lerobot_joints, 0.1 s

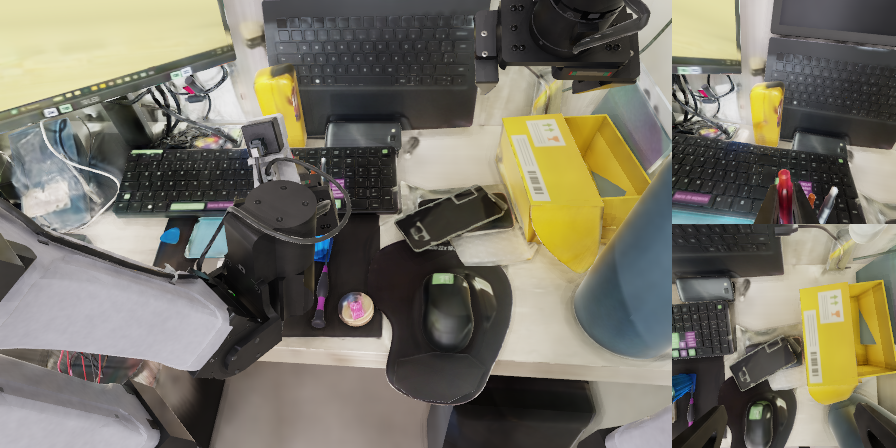R joints 13 88 95 -70 7 11, 352 -148 249, 46 -1 -89, -1 -100 1, 91. L joints -40 76 13 56 -46 -14, 319 110 151, 99 12 -9, 13 -98 13, 11. Camera -80 1 530, 64 10 -77, 9 -99 -5
{"right_j1.pos": 13.0, "right_j2.pos": 87.7, "right_j3.pos": 95.0, "right_j4.pos": -69.9, "right_j5.pos": 7.3, "right_j6.pos": 11.4, "right_grip.pos": 99, "left_j1.pos": -39.8, "left_j2.pos": 76.2, "left_j3.pos": 13.0, "left_j4.pos": 55.7, "left_j5.pos": -46.3, "left_j6.pos": -14.0, "left_grip.pos": 12}

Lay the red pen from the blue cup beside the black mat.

{"right_j1.pos": 13.0, "right_j2.pos": 87.7, "right_j3.pos": 95.0, "right_j4.pos": -69.9, "right_j5.pos": 7.3, "right_j6.pos": 11.4, "right_grip.pos": 100, "left_j1.pos": -38.8, "left_j2.pos": 61.2, "left_j3.pos": 15.5, "left_j4.pos": 49.3, "left_j5.pos": -46.2, "left_j6.pos": -14.3, "left_grip.pos": 7}
